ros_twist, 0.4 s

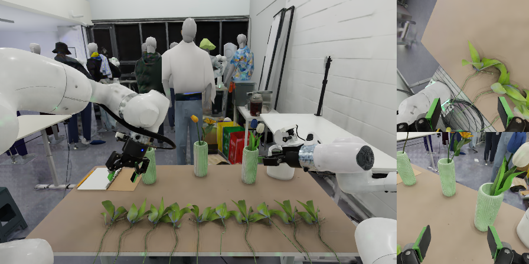R 496 -288 218, 75 57 -35, 60 -80 -1, 83. L 385 262 179, -20 45 -87, 60 -65 -47, 83. Camera -304 -32 606, 94 1 -33, 1 -100 -1

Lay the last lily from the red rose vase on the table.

right_twist: {linear: {x: 0.000, y: 0.000, z: 0.000}, angular: {x: 0.00, y: 0.00, z: 0.00}}
right_gripper: {position: 0.083}
left_twist: {linear: {x: -0.001, y: 0.108, z: 0.040}, angular: {x: 0.00, y: 0.01, z: 0.00}}
left_gripper: {position: 0.083}
